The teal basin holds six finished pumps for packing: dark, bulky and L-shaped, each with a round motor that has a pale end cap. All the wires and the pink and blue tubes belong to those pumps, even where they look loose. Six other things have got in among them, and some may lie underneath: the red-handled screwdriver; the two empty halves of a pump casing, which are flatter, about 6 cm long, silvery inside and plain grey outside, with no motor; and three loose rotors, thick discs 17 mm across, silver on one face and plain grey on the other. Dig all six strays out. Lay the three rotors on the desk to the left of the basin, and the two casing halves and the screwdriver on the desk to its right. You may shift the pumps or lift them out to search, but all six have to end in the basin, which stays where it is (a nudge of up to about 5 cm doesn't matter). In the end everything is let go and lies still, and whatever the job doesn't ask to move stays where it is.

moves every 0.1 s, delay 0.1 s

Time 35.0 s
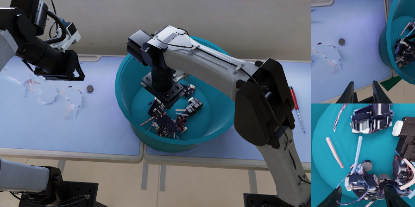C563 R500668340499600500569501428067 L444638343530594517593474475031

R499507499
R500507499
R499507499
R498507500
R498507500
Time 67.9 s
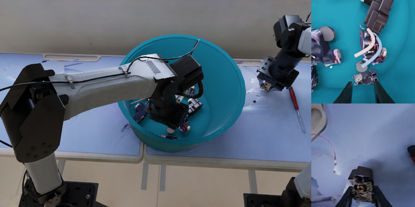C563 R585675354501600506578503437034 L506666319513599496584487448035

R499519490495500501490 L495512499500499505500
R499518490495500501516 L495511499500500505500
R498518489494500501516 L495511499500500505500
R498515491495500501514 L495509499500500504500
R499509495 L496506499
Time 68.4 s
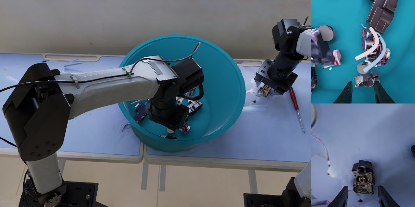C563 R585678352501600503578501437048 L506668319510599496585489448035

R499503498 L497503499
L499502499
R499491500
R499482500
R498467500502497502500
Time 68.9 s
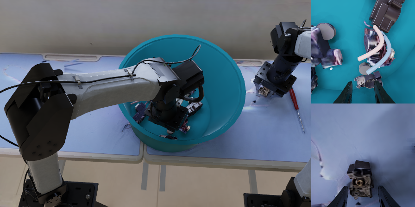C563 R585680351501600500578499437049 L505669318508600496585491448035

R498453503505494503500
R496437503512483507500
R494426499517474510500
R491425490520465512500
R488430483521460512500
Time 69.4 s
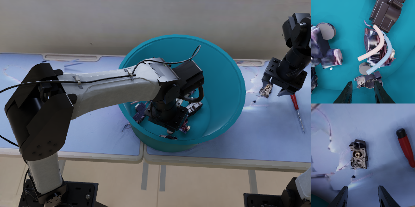C563 R585666346494600501586506450049 L505670318508600496585491448035

R486438476520459511500
R484447468519460510500
R484456469517465509500
R484460472515470507500
R487473483511479505500
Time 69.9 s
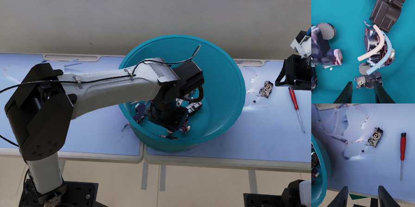C563 R583644336479596518597522494049 L505670318508600496585491448035

R490483491507487504500
R492491495504493503500
R494493495503496503500
R494493495502497503500
R495492495502498502500
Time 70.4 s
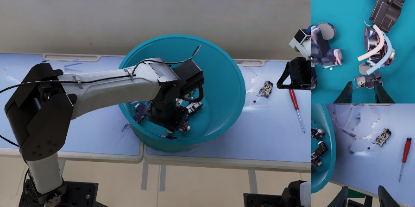C563 R581641333474595520597524508049 L505670318508600496585491448035

R495492497502499502500
R497494499
R498496500
hold
hold
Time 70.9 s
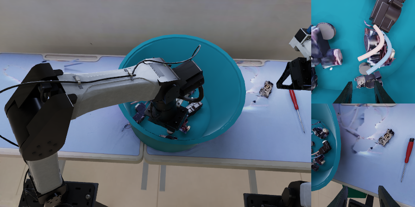C563 R580639332472594521596526510049 L505670318508600496585491448035

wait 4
R500499501
hold
hold
hold
L501506500
L502512500
L502512500
L502512500
L503509501
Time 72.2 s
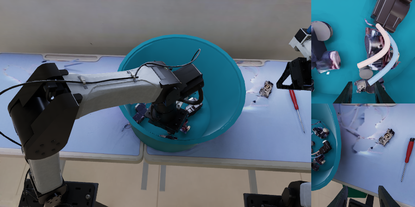C563 R580639332472594521596526510049 L505673318507600496585491448035

L504509501
L503508500
L503508501
L504508502
L504507502
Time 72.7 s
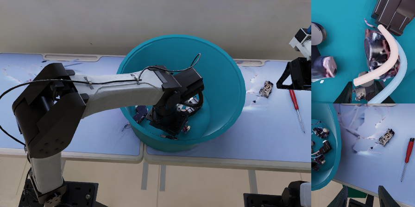C563 R580639332472594521596526510049 L506676318508600496585491448035

L503505501
L503502501
L503500501
L503500502
L503500502
L503500502
L502500502
L502500501
L502500501
L502500501
L502500501
hold
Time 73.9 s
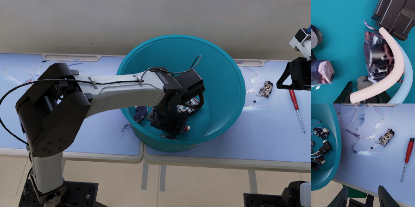C563 R580639332472594521596526510049 L506678318508600496585491448035

hold
L501500501500500499465
L501500501500500499465
L498500499499500501485
L497500499499500501485
L497500499500500501485
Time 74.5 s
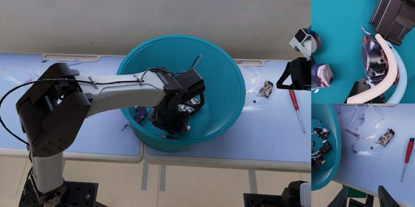C563 R580639332472594521596526510049 L507678319509600497585490448017

L498494499
L498488499
L499478500
L503469502
L510456506503500495490
L513446508504500494490
L508437513505500493490
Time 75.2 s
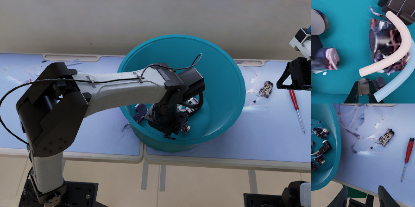C563 R580639332472594521596526510049 L503674316501600492586495449017

L504432517507500493490
L489437527507501493490
L475445538508501494490
L463455544508501496490
L460461544508503497490
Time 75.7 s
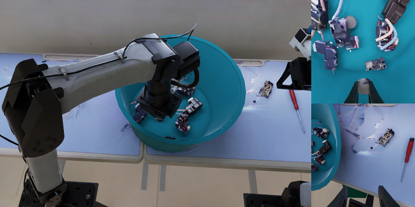C563 R580639332472594521596526510049 L497657322500600491587495451017

L463465540509504498490
L465467538509505498490
L469468534509505498490
L471469532509505497490
L482473523509505497490
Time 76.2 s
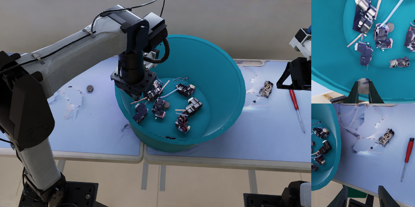C563 R580639332472594521596526510049 L481651335498600492587498451017

L492476515508504497490
L498478509508504497490
L500479508508503496490
L500479507507502497490
L500479507507501497490
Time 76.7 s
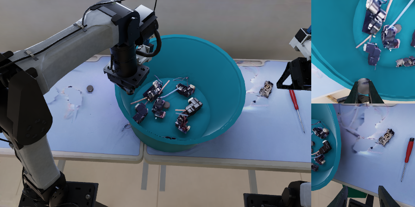C563 R580639332472594521596526510049 L478650338498600493586499449016

L500482507507501497490
L499489504504500498490
L499496502
hold
hold
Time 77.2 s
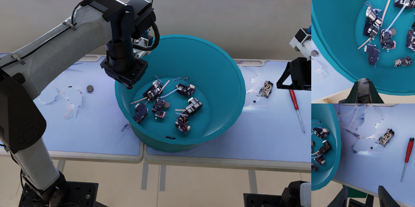C563 R580639332472594521596526510049 L478644340501600500585499448016

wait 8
L489501502
L477501504
R489501498498500499500 L463500506499501499490
R477503495496501499500 L455500502
R464505492493502498500 L448499501499503498490
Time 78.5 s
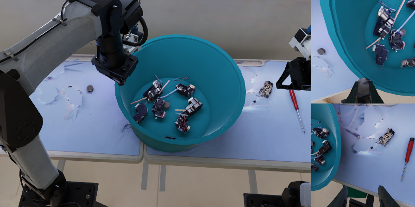C563 R577639332473594520596526510049 L468644344500600499587499451016

R457508489491504498500 L446499502499504497490
R451511487488507496500 L444509503499505496490
R447514485485509495500 L446519502498506496490
R444516485483511494500 L458536497497507496490
R444517488482512494500 L470549495497508495490
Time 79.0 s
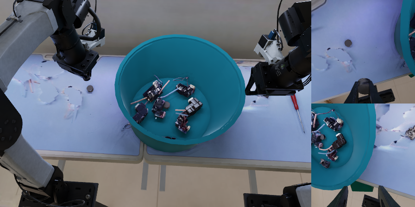C563 R557640327475596510597524509049 L445647349502600501589499454016

R444520489482513493500 L485555491496508495490
R444522489482513492500 L494556488496506495490
R444526489483512491500 L501553487495505496490
R445530488483512491500 L502553485493504496490
R446533488483511491500 L502547486493503497490
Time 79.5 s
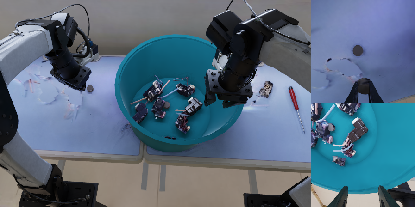C563 R529647322483598488599516495049 L437668351505600503586497449016

R446535487483510491500 L502541485493502497490
R449536486485509492500 L502532486494501497490
R453536484486508493500 L502528486495501497490
R464536484488507495500 L503521486495501497490
R474536484489506495500 L504516485495501497490
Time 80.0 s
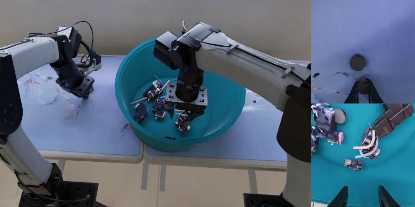C563 R511658318491596475599506486049 L437677351505600502586497449016

R484534486492505497500 L504512486495501497490
R489533489495503498500 L504511487495501498490
R496526489496502498500 L504511487495501498516
R502522487494501496500 L504511487495501498516
R502518489495500496500 L503510489496501498513
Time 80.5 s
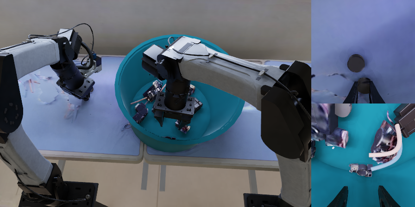C563 R506665316490595471598504481049 L437679350506600500586495449024

R501516491495500497500 L503506493497501498500
R501516491495499497500 L502503496
R501516491495499497500 L502503496
R502515492496499497500 L502495496
R501510494497499498500 L502486497
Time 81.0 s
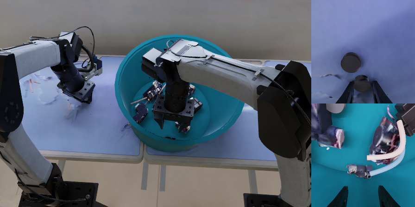C563 R506667314492595469598502481049 L437680348506600498585494448031

R500504498 L503474498500500498500
L503462505504499498500
L505446512510494495500
L507434515515489492500
L510428512516483488500
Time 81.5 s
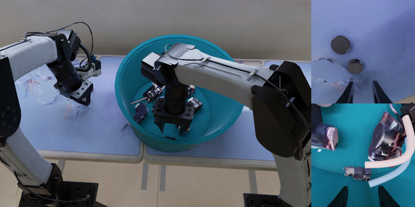C563 R506669313493594467598500481049 L438672344509599492586488450031

L513426507515480486500
L515431504513480485500
L516435503512481485500
L515443502510483487500
L513447501509485488500
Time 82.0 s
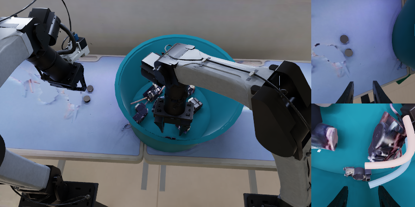C563 R506669313493594467598500481049 L442650343524597508592480466031

L509461502507489492500
L506472503506493495500
L503480504505495497500
L502483504504497498500
L501483504505498499500
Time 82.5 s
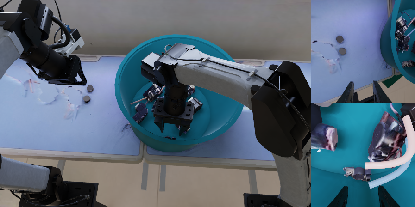C563 R506669313493594467598500481049 L445643342530595512593474474031

L501483504505498499500
L501486504505498499500
L500490502503499499500
L500495501
hold
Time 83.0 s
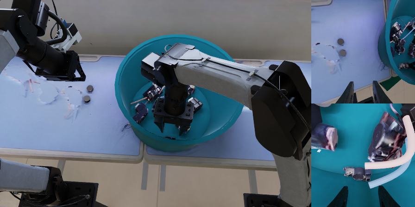C563 R506669313493594467598500481049 L445638343531594516593473475031

hold
hold
R500506497
R500512494
R501513491
R503512489
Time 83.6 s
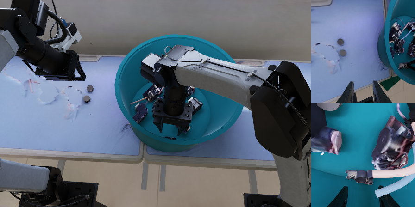C563 R505671313492594468598502482049 L445638343531594516593473475031

R502510491
R503510492
R503510492
R502510492
R501510492
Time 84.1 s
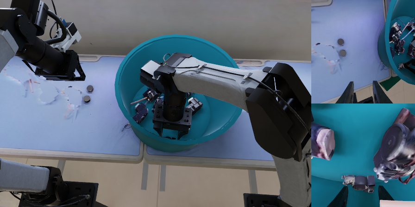C563 R505675312493594468599502483049 L445638343531594516593473475031

R502510493499503499500
R503508494498503498500
R504505494498503498500
R503503494498502498500
R503503494498502498500
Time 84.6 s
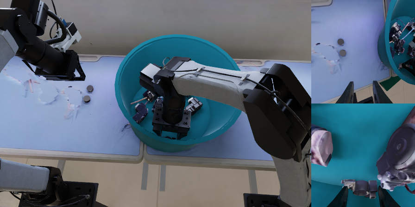C563 R504677311492595469599503483049 L445638343531594516593473475031

R503503494498502498500
R503503495498502498500
R503503495498502498500
R502502497
R501501498
hold
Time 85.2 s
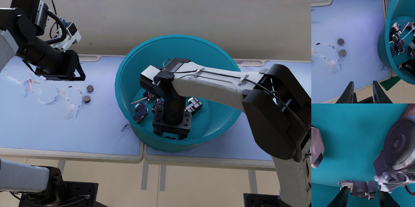C563 R505678310493594467598501482049 L445638343531594516593473475031

hold
R501500500500500500460
R501500500500500500460
R501500500500500500465
R500500500500500500465
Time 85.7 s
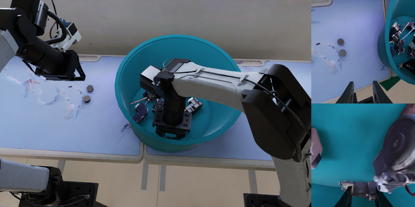C563 R505678310493594467598501481036 L445638343531594516593473475031

R500500500500500500465
R500495503
R501489507
R500480510
R498472514
R496463514504499503490
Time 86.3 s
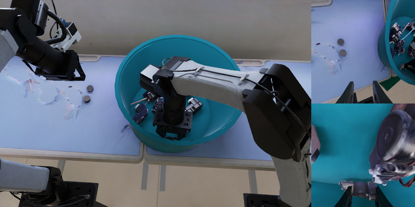C563 R506675309495594465598498481036 L445638343531594516593473475031

R497457515506499503490
R503448518509499503490
R507440522513499503490
R523442533518499503490
R537445544522499503490
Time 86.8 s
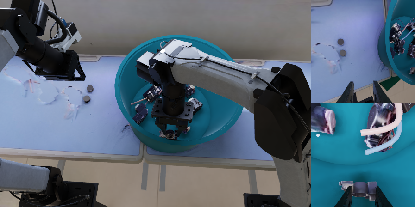C563 R507662311498594466598496481036 L445638343531594516593473475031

R549454550523499501490
R553462551522498499490
R552468545520497498490
R550471540518496497490
R546474534516496497490
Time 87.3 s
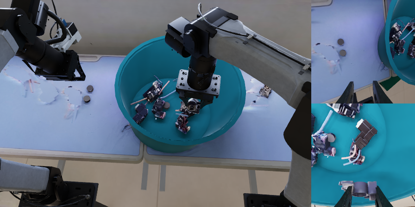C563 R523650327497599486598500478036 L445638343531594516593473475031

R542476530514496497490
R530480520511496497490
R519483512508496498490
R511484507507497499490
R509484506507498500490
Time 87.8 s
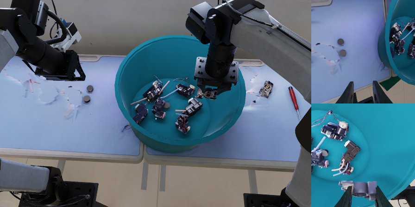C563 R533648334500600494598499480036 L445638343531594516593473475031

R509484506507499500490
R509484506506499500490
R508486505505499500490
R505491505504499500490
R501495504
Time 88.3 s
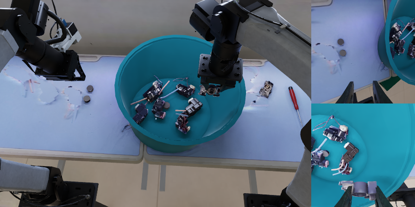C563 R535645335500600498598499482036 L445638343531594516593473475031

R500497502
R499497501
R499497501
R499498501
hold
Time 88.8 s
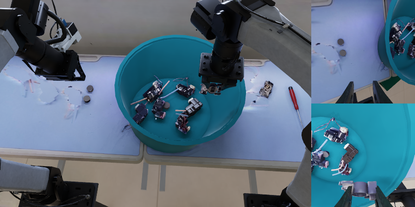C563 R536644336501600499598499483035 L445638343531594516593473475031

hold
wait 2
R513500498498501501490
R525499495497501501490
R540500491495500501490 L513502499502506504500
R546503486492498501490 L525504498503512507500
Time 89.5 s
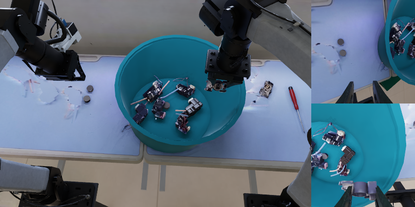C563 R541642337500600501598500480035 L445638343531594516593473474031

R553506483490497502490 L539507498505520512500
R557507482489496503490 L544510498506525516500
R560512481489495504490 L548511500506530519500
R559516481490494504490 L548510501507533521500
R550533482487493504490 L547512502507536522500
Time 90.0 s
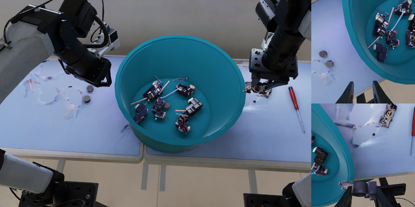C563 R567641333499600494597500476035 L465641341524597510581486443031

R541547483484493504490 L544514500506537523500
R524561487484493505490 L542518502505539522500
R513571491485494505490 L542520502504540521500
R503570490485495505490 L542524502503541520500
R500564488487497504490 L543526502501542520500
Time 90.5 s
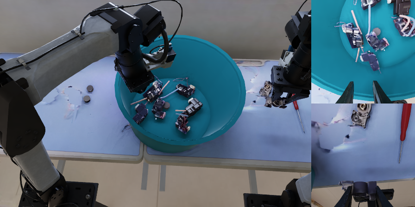C563 R583659330497598482598499480035 L487648339504600505543503410031

R499553488490498503490 L542530502499541518500
R499547487491499503490 L542533502498540517500
R498538487492499503490 L531535502498535514500
R497533488493500503490 L522535502498530512500
R497525488493500503490 L507529503500520508500
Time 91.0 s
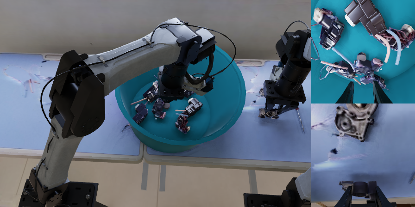C563 R584674330496598478598500482035 L505662339485599502494501400031

R496520487493500503490 L499525504501512505500
R496517488493500503490 L496515502502507504500
R496516488493500503490 L491512497501504506500
R496516488493500502516 L492509498501503505500
R496516488493500502516 L492509497501502505500
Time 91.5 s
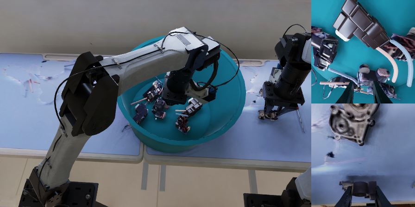C563 R584676329496597477598500482036 L507668340483599504482501402031

R496513490494500502514 L493508497501502504500
R497507495497500502500 L493507497501502504500
R497502499 L495504498501502503500
R498502499 L498501499
R499493499
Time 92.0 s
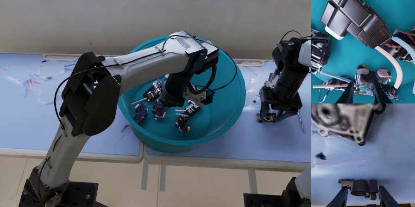C563 R583679327495596473598500482050 L505670340480598504480500402031

R499485499
R499472501502499501500 L501498500
R500461505505499501500 L501498500
R499448513516496505540 L501498500
R499438517525493509540 L501498500
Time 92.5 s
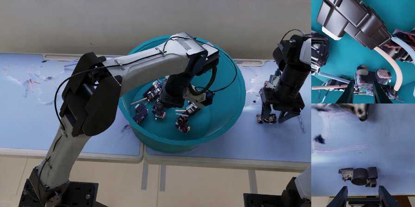C563 R583674324493595469598502483060 L505671339479598505480500402031

R498434516530491511521 L501498500
R496436515531489512500 L501498500
R493439513530488512500 L501498500
R491441513529488511500 L501498500
R491443513527489509500 L501498500
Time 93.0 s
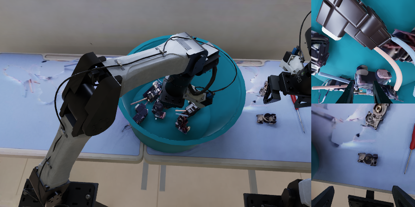C563 R582654328481598500598519495091 L505671339479598505480500402031

R491445512524490508500 L501498500
R493459508517493505500 L501498500
R495472505511496503500 L501498500
R497481502507498502500 L501498500
R499482502506499501500 L501498500
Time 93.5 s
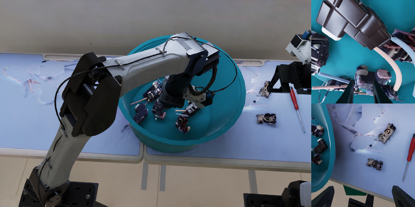C563 R580643332473595517596526508091 L505671339479598505480500402031

R499483501506499500500 L501498500
R500483501506500500500 L501498500
R500485501505500499500 L501498500
R500489501503500500500 L500498500
R500496501 L500498501
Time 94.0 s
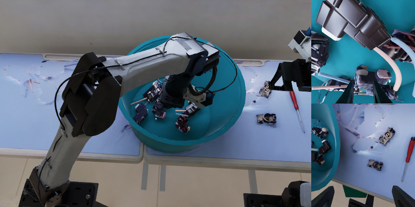C563 R580640332472594521596526510091 L505671339479598505480500402031

L500498501
hold
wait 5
L499506500
L498510500
L496512499
